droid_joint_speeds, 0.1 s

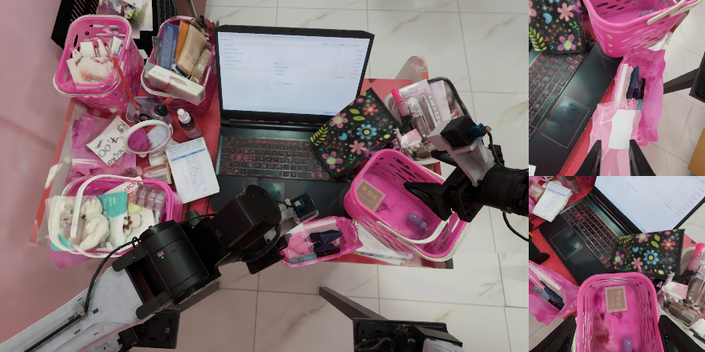R joints -8 81 86 -70 -34 -49, 322 -262 272, 43 50 -75, 75 -66 0, 76. L joints -53 87 79 -46 9 6, 219 -25 210, 22 -55 -81, -89 -45 7, 26. Camera 170 -7 735, 28 3 -96, 4 -100 -2

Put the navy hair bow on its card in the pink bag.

[0.00, 0.00, 0.00, 0.00, 0.00, 0.00, 0.20, 0.15, -0.12, -0.02, -0.15, 0.06, 0.14, 0.72]
